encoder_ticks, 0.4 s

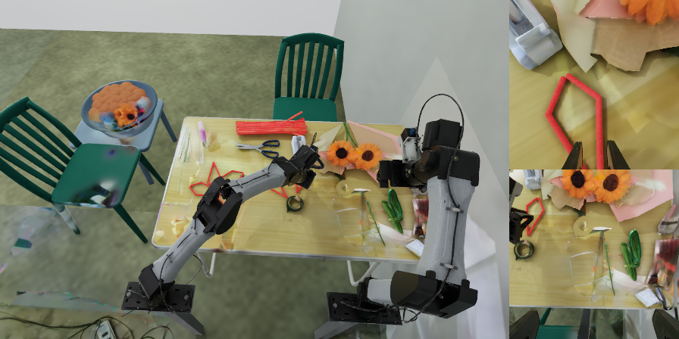R joints -12 77 97 -84 -6 -12, 273 -353 317, 46 1 -89, 1 -100 0, 92. L joints -48 149 130 -35 -10 -14, 447 -146 50, 51 -32 -80, -51 -86 2, 21. Camera -185 1 985, 57 3 -82, 5 -100 -1
1906,2919,3157,1091,1978,1911,92,1500,3740,3524,1648,1939,1884,21

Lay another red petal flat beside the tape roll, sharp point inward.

1906,2919,3157,1091,1978,1911,92,1569,3594,3384,1628,1959,1838,22
